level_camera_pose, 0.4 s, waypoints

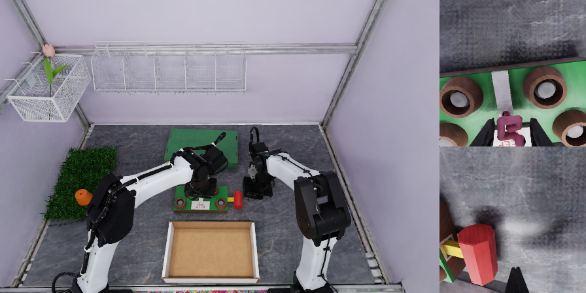R 112 832 455, -25 97 -2, 97 25 -2, 0. L -61 805 459, 2 98 20, 99 1 -14, 34. Camera 864, 0 76 65, 100 0 0
R528708364475597498597525498000 L485701365502598520599501486034

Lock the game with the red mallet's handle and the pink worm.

L484701365501598520599501487020
